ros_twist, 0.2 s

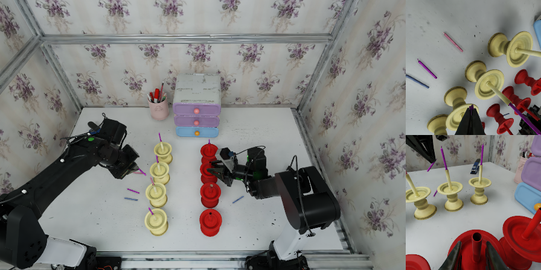R 325 -97 101, 36 90 -26, 93 -38 -2, 29. L 299 178 142, 29 -28 -91, 62 -67 41, 3. Camera -139 -54 861, 63 -1 -77, -1 -100 1

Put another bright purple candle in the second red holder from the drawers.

right_twist: {linear: {x: 0.000, y: 0.000, z: 0.000}, angular: {x: 0.00, y: 0.00, z: 0.00}}
right_gripper: {position: 0.030}
left_twist: {linear: {x: -0.025, y: -0.099, z: 0.077}, angular: {x: 0.17, y: -0.50, z: -0.48}}
left_gripper: {position: 0.000}
